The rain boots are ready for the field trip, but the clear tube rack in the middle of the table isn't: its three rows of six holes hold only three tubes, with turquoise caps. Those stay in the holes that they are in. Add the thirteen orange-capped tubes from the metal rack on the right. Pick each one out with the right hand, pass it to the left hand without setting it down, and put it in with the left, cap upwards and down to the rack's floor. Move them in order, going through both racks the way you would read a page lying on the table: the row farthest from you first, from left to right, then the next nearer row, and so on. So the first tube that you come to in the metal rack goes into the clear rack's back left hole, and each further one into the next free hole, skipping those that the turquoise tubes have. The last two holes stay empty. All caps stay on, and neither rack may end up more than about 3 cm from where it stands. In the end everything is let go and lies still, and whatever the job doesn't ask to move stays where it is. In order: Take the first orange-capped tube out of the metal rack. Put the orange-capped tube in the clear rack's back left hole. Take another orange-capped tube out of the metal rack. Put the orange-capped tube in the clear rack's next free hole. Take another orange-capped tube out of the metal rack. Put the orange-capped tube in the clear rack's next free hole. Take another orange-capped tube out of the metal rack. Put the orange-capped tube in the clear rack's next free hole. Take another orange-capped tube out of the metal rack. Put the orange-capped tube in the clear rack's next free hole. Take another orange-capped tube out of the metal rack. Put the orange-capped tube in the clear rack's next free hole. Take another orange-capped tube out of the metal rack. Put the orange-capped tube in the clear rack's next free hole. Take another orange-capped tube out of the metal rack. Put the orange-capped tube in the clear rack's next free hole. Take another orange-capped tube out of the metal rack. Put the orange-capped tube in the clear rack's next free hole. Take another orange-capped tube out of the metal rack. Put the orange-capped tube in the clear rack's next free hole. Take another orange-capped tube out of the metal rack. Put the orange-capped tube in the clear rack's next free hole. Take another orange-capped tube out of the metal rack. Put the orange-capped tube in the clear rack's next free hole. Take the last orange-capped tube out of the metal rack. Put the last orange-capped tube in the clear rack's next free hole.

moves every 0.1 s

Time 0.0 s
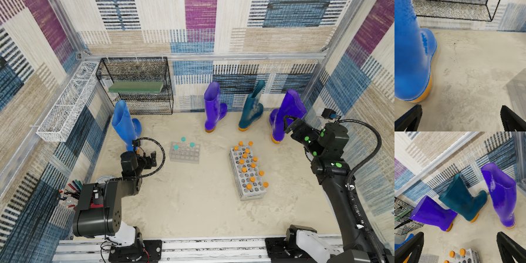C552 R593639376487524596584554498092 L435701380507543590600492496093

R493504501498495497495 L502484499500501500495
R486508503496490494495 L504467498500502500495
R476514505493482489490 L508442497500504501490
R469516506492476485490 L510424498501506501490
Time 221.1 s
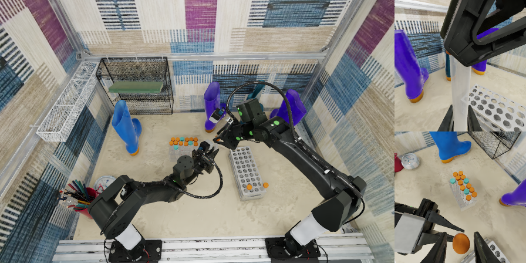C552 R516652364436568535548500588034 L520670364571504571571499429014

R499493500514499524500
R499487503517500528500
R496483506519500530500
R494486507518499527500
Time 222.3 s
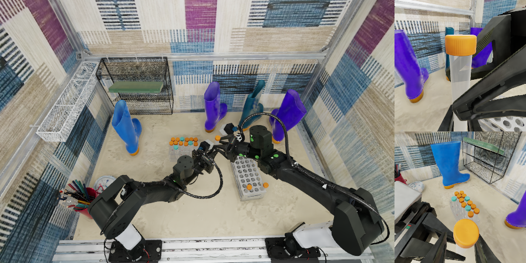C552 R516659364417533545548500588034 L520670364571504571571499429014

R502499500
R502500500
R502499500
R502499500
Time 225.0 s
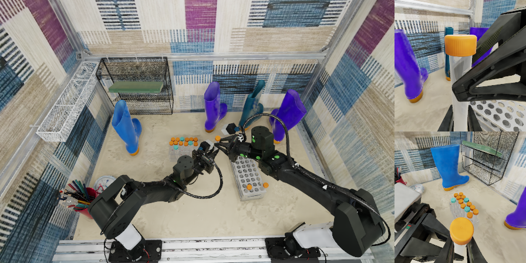C552 R516659364417531546549501587015 L520670364571504570570499429014

R500501500500500499506 L500500500500499500517
L499500499500499500517
L491507490498499502512
R499496502 L483515481495500505500
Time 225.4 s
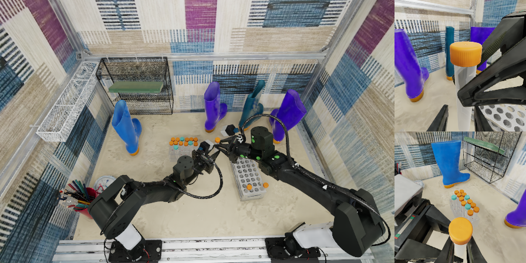C552 R517660363417533545548500588015 L519672363570505571571499430030

R499495503 L478500476489500511500
R499494503 L479478476484500515500
R499494503 L486457483479500520500
R499495502 L492457489474501524500
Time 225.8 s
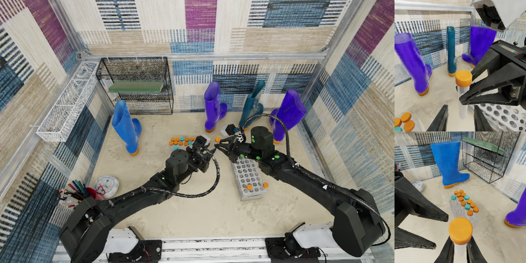C552 R517660364417533546548500588015 L514654359569515570571499430030

R499496502 L500481498470501528500
R499497501 L504507502467501531500
R499498501 L508528505473501525500
L509535506482500517500
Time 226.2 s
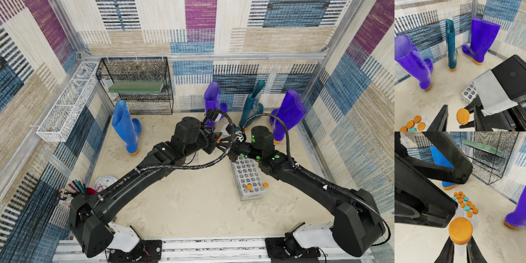C552 R517659364417532546549501587015 L519643363565540565571498430030

L504536501489500511500
L503522501494500506500
L502507500498500502500
L502499499
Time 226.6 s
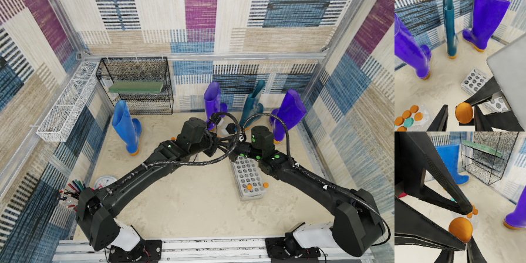C552 R517659364417531546549500587015 L519651364561550562572498430030

L502498499
L502498499
L502498498
L502498498
L502499499
L501500499
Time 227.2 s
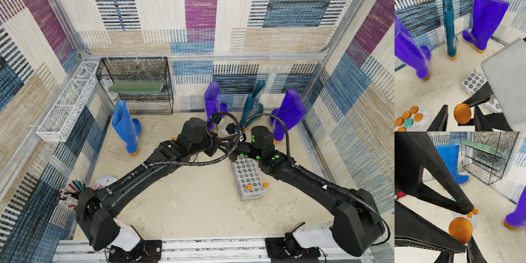C552 R517659364417532546549501587015 L519650364561549562572499430030

hold
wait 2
R500500499500500500504 L500500500500501500494
L500500500500501501494
L500500500500501501488
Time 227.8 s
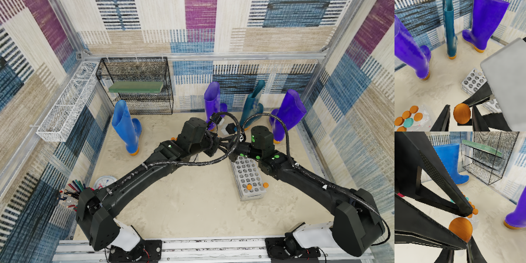C552 R516659364417532546549500587014 L519650364561550562572498430023

L500500500500500500488
L499500501500500500488
L499500501500500500489
L500500501500500500494
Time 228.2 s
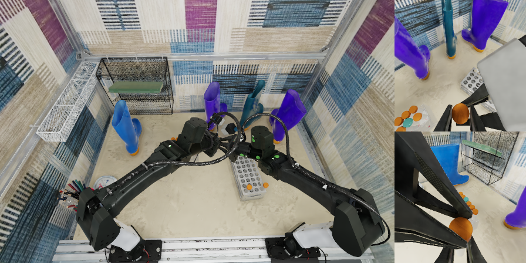C552 R516659364417532546549500587014 L520650363561550561571498430020

L500500500500500500494
L501500500500500500494
L500500500500500500504
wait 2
R500501499500500500519
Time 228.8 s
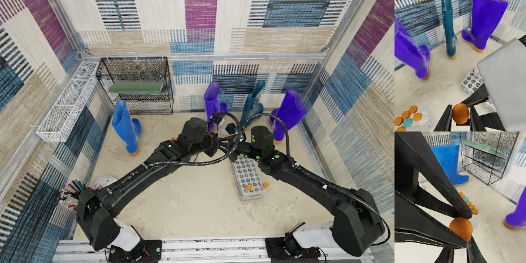C552 R516659364417532546549500587017 L520650363561550561571498430020

R501500499500500500519
R510501494500500500512 L492500504
R520502489500501500500 L484500508
R535508475500510500500 L467501514
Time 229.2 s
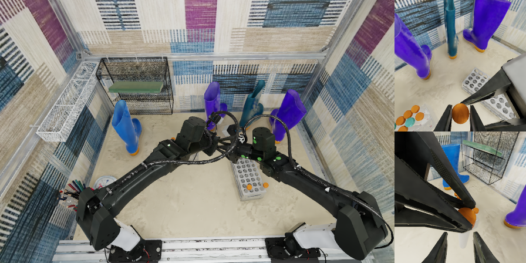C552 R519659362417531547550500587032 L517650366560550562572498431020

R544513464500517500500 L454502517
R545519459499527500500 L443503514
R541521462498533500500 L440501509501504500500
R540527465496538500500 L440500505501506500500
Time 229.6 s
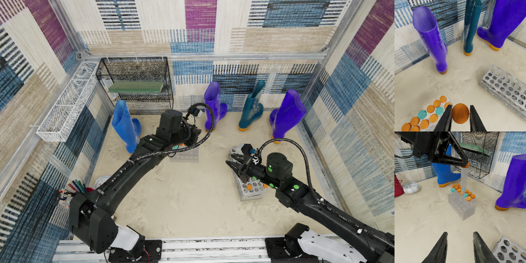C552 R529661345427528562565499576032 L498651375557550565576498435020

R546533471495543499500 L442502504501507500500
R553539473494547498500 L443505503501508500500
R559541474494550498500 L445507503500508500500
R561541480496548497500 L455511500500509500500
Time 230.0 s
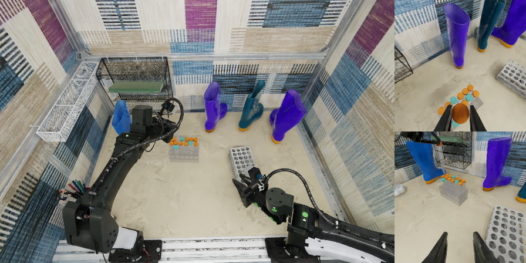C552 R536669329447530579584504554032 L475651381556550566577498436020

R562538486498546496500 L467514499500509499500
R556532495501539495500 L483516497499509499500
R547524499503532496500 L491518496499508499500
R535511503504522498500 L498516494498507499500
